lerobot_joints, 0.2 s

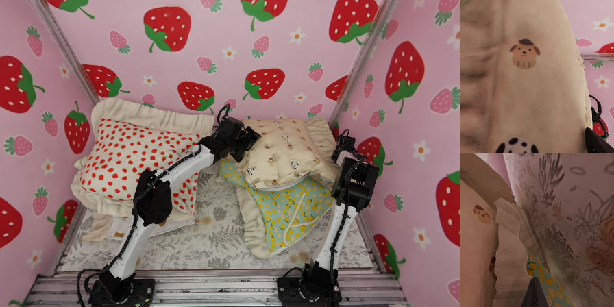R joints -24 139 100 -21 -63 55, 539 -389 66, 59 71 -38, -50 -5 -86, 0. L joints -40 139 128 -24 8 -75, 492 -141 178, 53 -63 -57, 24 -53 81, 94. Camera -123 -48 876, 63 0 -78, -1 -100 0
{"right_j1.pos": -24.2, "right_j2.pos": 138.6, "right_j3.pos": 100.3, "right_j4.pos": -20.8, "right_j5.pos": -63.5, "right_j6.pos": 54.6, "right_grip.pos": 0, "left_j1.pos": -40.2, "left_j2.pos": 138.6, "left_j3.pos": 127.9, "left_j4.pos": -24.4, "left_j5.pos": 8.3, "left_j6.pos": -75.3, "left_grip.pos": 98}

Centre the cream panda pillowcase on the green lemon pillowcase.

{"right_j1.pos": -22.9, "right_j2.pos": 132.9, "right_j3.pos": 103.0, "right_j4.pos": -27.6, "right_j5.pos": -63.7, "right_j6.pos": 51.9, "right_grip.pos": 0, "left_j1.pos": -41.0, "left_j2.pos": 134.5, "left_j3.pos": 123.1, "left_j4.pos": -17.9, "left_j5.pos": 7.3, "left_j6.pos": -78.3, "left_grip.pos": 98}
